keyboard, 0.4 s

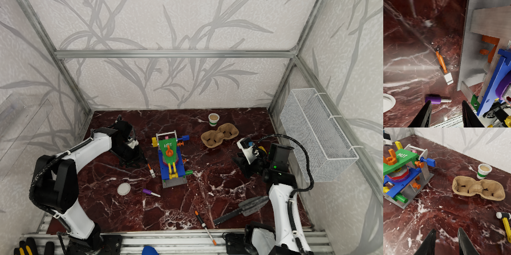R 185 691 405, -55 50 66, 77 -1 64, 30. L -230 796 430, 42 91 0, 88 -41 23, 39. Camera 892, 0 78 63, 100 0 0

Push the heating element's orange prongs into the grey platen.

L> d5 f8 s1 k4 q5 x1
